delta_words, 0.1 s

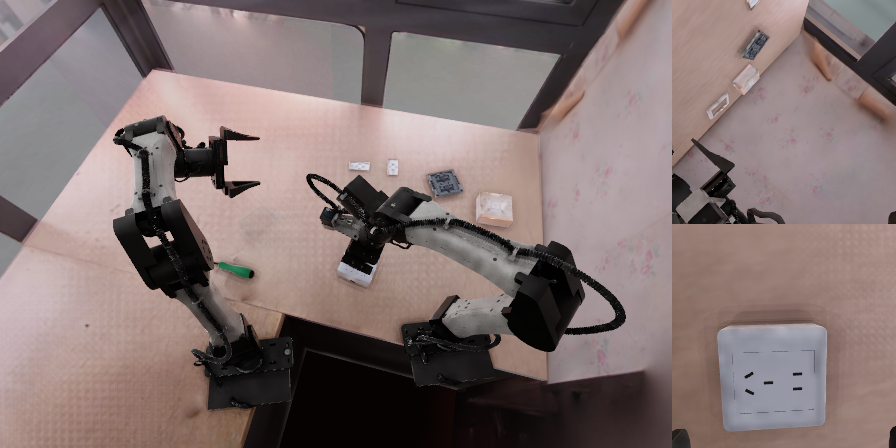R 40 737 344, -22 96 19, 41 -8 91, 93. L -194 606 491, 88 35 31, 8 -76 65, 94. Camera 865, -2 88 48, 100 2 0

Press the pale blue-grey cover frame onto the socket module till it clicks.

R right 3 up 5 near 4 tipaway 1 ccw 1 tipleft 1 open 1 L open 1
